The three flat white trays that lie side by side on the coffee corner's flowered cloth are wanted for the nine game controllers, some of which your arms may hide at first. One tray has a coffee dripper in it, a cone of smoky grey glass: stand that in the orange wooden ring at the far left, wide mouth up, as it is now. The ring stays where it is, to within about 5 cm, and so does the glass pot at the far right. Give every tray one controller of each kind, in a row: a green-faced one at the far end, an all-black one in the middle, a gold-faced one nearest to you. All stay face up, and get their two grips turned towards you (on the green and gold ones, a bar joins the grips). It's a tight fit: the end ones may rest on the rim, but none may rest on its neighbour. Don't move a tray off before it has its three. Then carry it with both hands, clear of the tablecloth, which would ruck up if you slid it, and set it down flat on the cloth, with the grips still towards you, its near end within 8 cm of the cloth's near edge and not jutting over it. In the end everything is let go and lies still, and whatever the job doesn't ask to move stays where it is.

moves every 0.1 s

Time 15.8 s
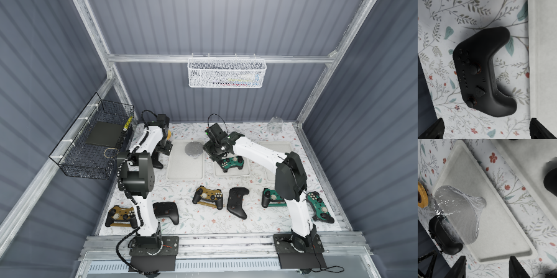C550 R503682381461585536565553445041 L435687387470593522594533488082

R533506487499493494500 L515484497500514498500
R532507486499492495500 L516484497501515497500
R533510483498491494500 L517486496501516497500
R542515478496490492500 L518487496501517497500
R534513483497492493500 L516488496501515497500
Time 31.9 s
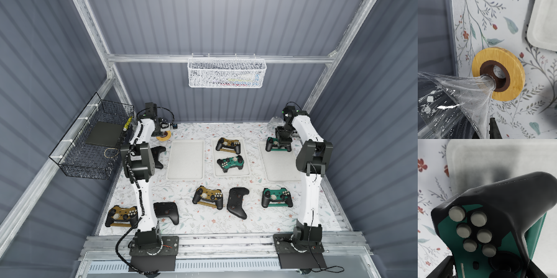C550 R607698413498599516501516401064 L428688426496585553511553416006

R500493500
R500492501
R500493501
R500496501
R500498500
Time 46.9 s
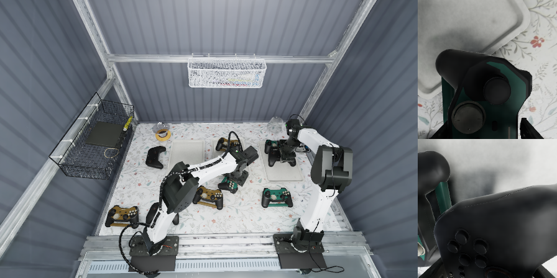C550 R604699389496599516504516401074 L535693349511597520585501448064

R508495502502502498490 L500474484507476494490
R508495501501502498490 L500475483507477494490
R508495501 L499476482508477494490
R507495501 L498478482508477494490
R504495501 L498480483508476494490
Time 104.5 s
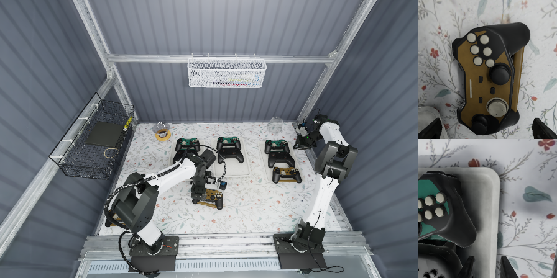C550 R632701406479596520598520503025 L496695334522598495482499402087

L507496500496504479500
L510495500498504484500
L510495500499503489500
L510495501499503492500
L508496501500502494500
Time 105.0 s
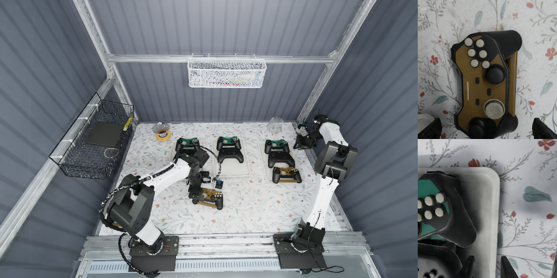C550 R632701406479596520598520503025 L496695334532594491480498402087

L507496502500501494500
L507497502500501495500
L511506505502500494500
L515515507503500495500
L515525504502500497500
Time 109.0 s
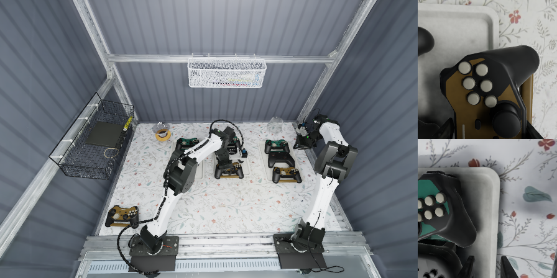C550 R632701406479596520598520503025 L529698368535593488505485401064

L511488507500499497490
L511488507501499497490
L510488506501500497490
L510488506501500497490
L509488505501500497490
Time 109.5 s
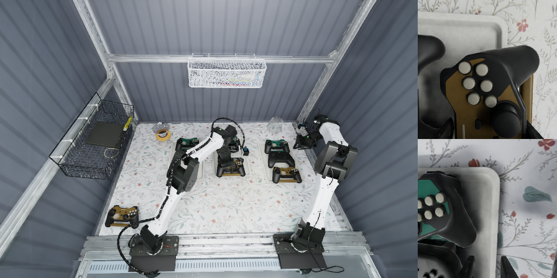C550 R632701406479596520598520503025 L531697370536593488507485401064

L507489502500500497490
L506489500500500497490
L506488500501501497490
L506488501501501497490
L506488501501501497490
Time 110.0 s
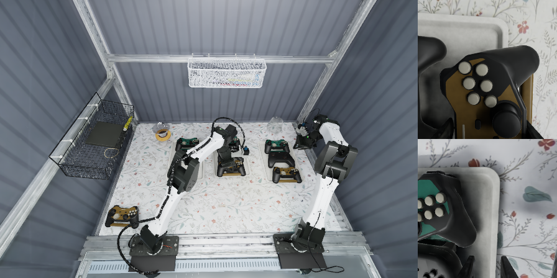C550 R632701406479596520598520503025 L532697371536592488507485401064

L505490501501501497490
L503494500
L501497499
L501498500
L501498500
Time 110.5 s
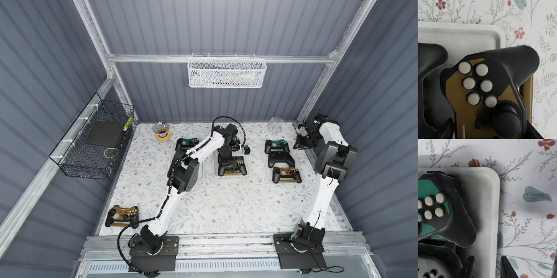C550 R632701406479596520598520503025 L533695370538592488507484401064

L500498501
L500498501
L500498501
L500498501
L500498501
L500498501
L500498501
L500498501
L501506503502500499490
L502514504503500499490
L502521504
L501526502500500501490
L501522502
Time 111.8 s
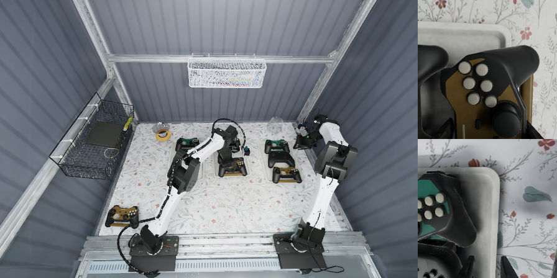C550 R632701406479596520598520503025 L534699372539591490506486401064

L502521503
L501522501
L501522500497500503490
L500519500497500503490
L500514500498500502490
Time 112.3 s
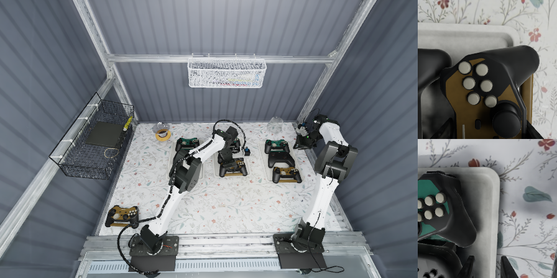C550 R632701406479596520598520503025 L535702373539591490506486401064

L500509499
L499507499
L499507499
L499507499
L499507499499500502515
L499507499499500502515
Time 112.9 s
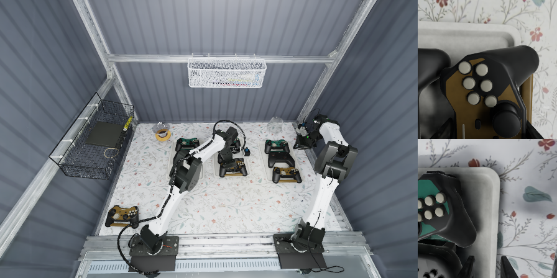C550 R632701406479596520598520503025 L535703373539591490506486401070

L499506499499500501514
L499505499
L494499497498500502500
L489492495497500503500
L484479496497500503500
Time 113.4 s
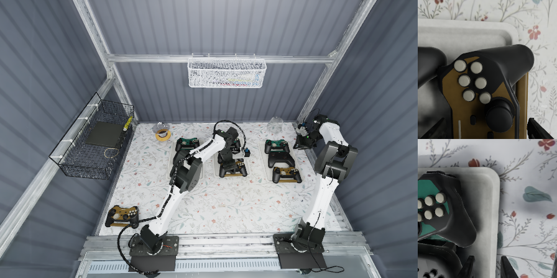C550 R632701406479596520598520503025 L534702372538592488506484401077

L482468499
L484465504500500500500
L486467507502499499500
L488477504
L492484500
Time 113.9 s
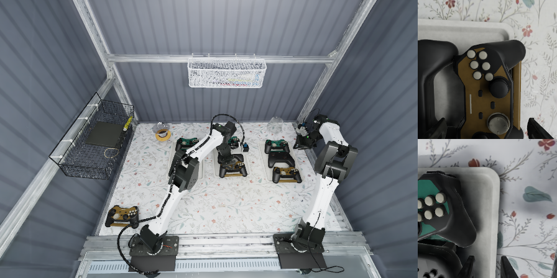C550 R632701406479596520598520503025 L532695374538592488506484401077

L494486499
L495486500
L496486501
L496486501
L496486501
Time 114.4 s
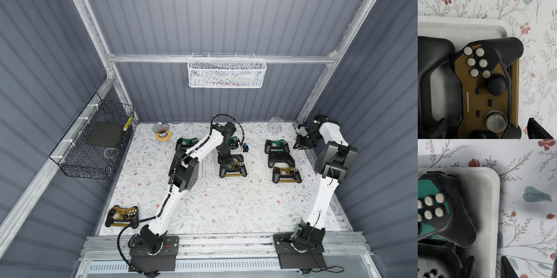C550 R632701406479596520598520503025 L531695373537592487506484402077

L497486502
L498488501
L499493500
hold
L500504499
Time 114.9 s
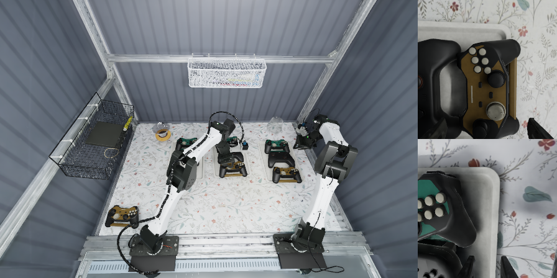C550 R632701406479596520598520503025 L530690374539592490506486401077

L500505499
L500504499
L500504499
L500504499
L500504499
L500504499
L500504499
L500504499
R495492492498500500500 L500504499
R491484483497500500500 L500503500
R485470471496501499500 L501503500
R481454461495501497500 L501502501
R482444467499501495500 L501502501
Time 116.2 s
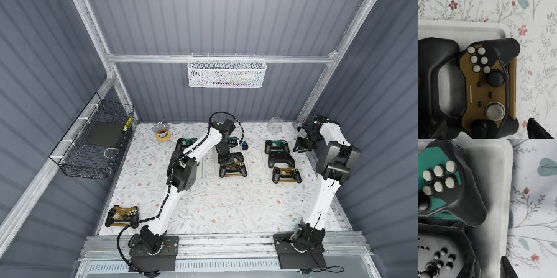C550 R629697399479597514598521502025 L530691374538592489506486401077

R485444476502501495500 L501502501
R492464483501501496500 L501502501
R497484486498501498500 L501502501
R499496488497502499500
R499497490497501499500
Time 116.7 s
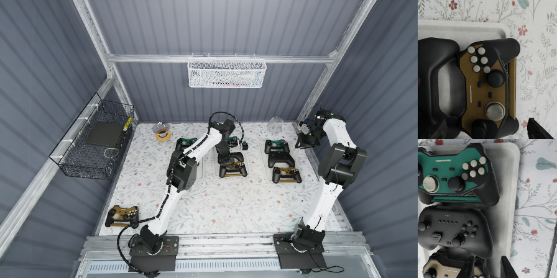C550 R626686396482597517598518502025 L530691374538592489506486401077

R499497491
R499496492
R499495494
R499494496
R500492498
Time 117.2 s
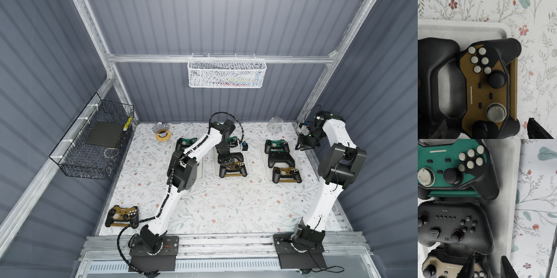C550 R626687394483597514599517501025 L530691374538592489506486401077

R499493500
R499496500
hold
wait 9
R505510509502500500500
R509518518504500501500
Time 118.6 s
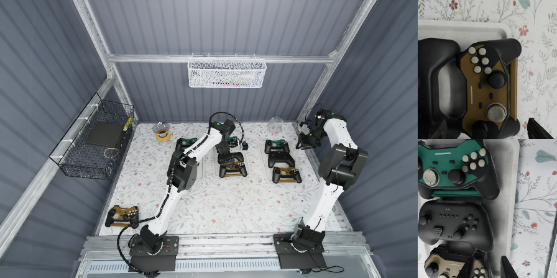C550 R626685394484597516599516502025 L530691374538592489506486401077

R513526524504500501500
R513533527503500502500
R514533526503500503500
R513525525504499502500
R512515523506499502500
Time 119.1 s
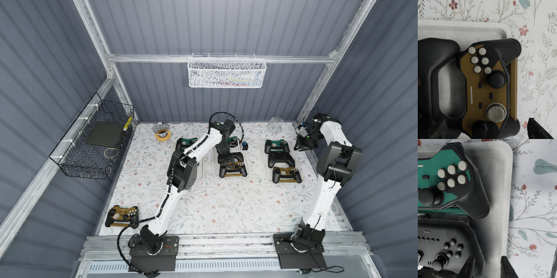C550 R629695400482597516598518501025 L530691374538592489506486401077

R509511521506499502500
R508511517504499502500
R507513515503499502500
R507514514503499502500
R507514513502499502500
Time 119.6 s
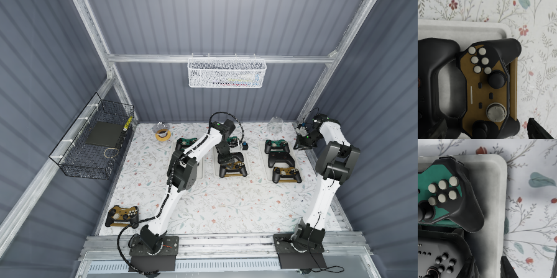C550 R630698403481597518598519501025 L530691374538592489506486401077

R507513513502499502500
R507511513503499502500
R505509509502499502500
R504507508
R504506508
R504507508
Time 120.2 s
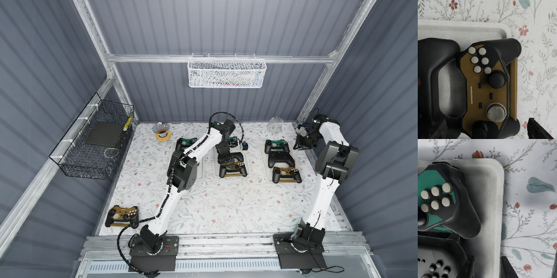C550 R631700404480596518598520502025 L530691374538592489506486401077

R504507508
R504506506
R502504504
R501500503
R500498502
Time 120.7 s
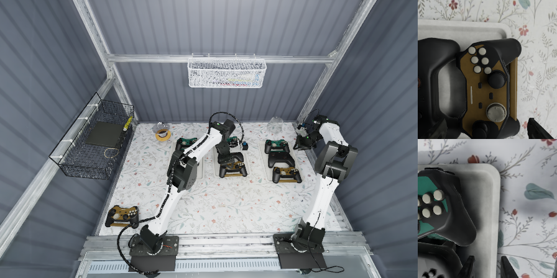C550 R632702406479596519598521502025 L530691374538592489506486401077

R500498502
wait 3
R499502498
R499501498
R499501498 L495500498500496501500
R499502498 L490499496500491501500
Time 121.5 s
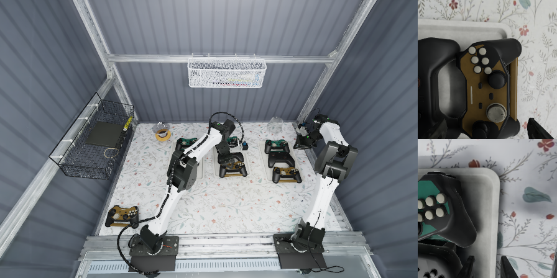C550 R632701406479596520598521503025 L530693373538592488508484402077

R499502498 L478500489499484503500
R499502498 L469491485501478504500
R499502498 L466481490505474504500
R499502498 L466478495507471503500
R499501498 L466484496507470503500
